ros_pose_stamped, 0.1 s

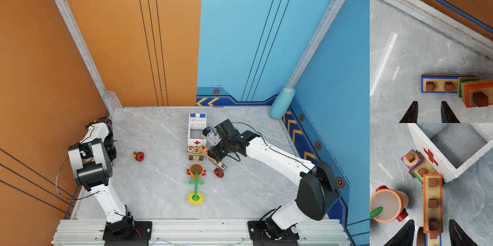R 307 -71 141, 35 34 -87, 73 -68 2, 45. L 311 458 64, -12 24 -96, 90 43 0, 31. Camera -135 58 871, 65 1 -76, 0 -100 -1
right_pose: {position: {x: 0.3071, y: -0.0706, z: 0.1409}, orientation: {x: -0.886, y: -0.389, z: -0.235, w: 0.091}}
right_gripper: {position: 0.0451}
left_pose: {position: {x: 0.3106, y: 0.4585, z: 0.0644}, orientation: {x: -0.528, y: -0.838, z: -0.071, w: 0.117}}
left_gripper: {position: 0.0305}

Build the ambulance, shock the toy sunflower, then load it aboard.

right_pose: {position: {x: 0.3068, y: -0.0707, z: 0.1408}, orientation: {x: -0.886, y: -0.389, z: -0.235, w: 0.091}}
right_gripper: {position: 0.0456}
left_pose: {position: {x: 0.3104, y: 0.4585, z: 0.0519}, orientation: {x: -0.529, y: -0.840, z: -0.063, w: 0.107}}
left_gripper: {position: 0.0301}
